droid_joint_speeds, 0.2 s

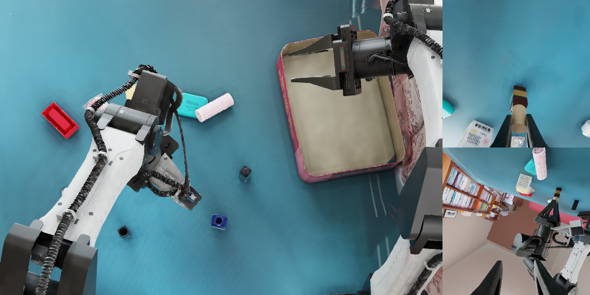R joints -7 114 93 -74 -68 64, 381 -119 204, 8 92 -38, -94 -5 -33, 35. L joints -21 97 62 -55 -1 114, 270 131 60, 1 1 -100, -71 70 0, 16. Camera 60 19 1058, 23 -1 -97, -6 -100 0

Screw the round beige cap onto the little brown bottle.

[0.00, 0.00, 0.00, 0.00, 0.00, 0.00, 0.62, 0.01, 0.00, -0.01, 0.01, 0.00, 0.01, 1.00]
